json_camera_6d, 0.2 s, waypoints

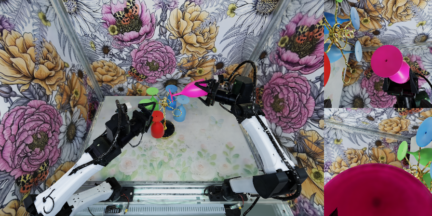R 170 -87 651, -84 -32 44, 22 54 82, 77. L -45 16 604, 58 -53 63, 20 -65 -73, 93. Camera 878, 0 -65 -76
{"right": {"position": [0.170, -0.087, 0.651], "rotation": [0.495, -0.781, 0.380, 0.220, 0.535, 0.815], "gripper": 0.077}, "left": {"position": [-0.045, 0.016, 0.604], "rotation": [-0.792, -0.547, 0.270, 0.200, -0.651, -0.732], "gripper": 0.093}}

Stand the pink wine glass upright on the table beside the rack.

{"right": {"position": [0.200, -0.117, 0.676], "rotation": [0.455, -0.829, 0.325, 0.304, 0.488, 0.818], "gripper": 0.037}, "left": {"position": [-0.032, 0.011, 0.613], "rotation": [-0.744, -0.652, 0.149, 0.392, -0.605, -0.694], "gripper": 0.093}}
